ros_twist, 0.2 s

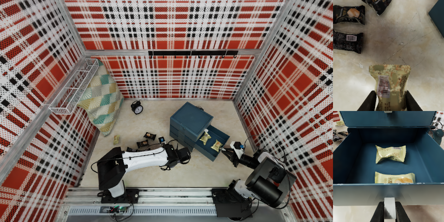R 218 -301 112, 61 70 -37, 75 -66 -1, 13. L 192 62 95, 47 17 -87, 32 -95 -2, 35. Camera -120 49 895, 64 0 -77, 0 -100 0

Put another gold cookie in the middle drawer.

right_twist: {linear: {x: 0.000, y: 0.000, z: 0.000}, angular: {x: 0.00, y: 0.00, z: 0.00}}
right_gripper: {position: 0.000}
left_twist: {linear: {x: 0.000, y: 0.000, z: 0.000}, angular: {x: 0.00, y: 0.00, z: 0.00}}
left_gripper: {position: 0.032}
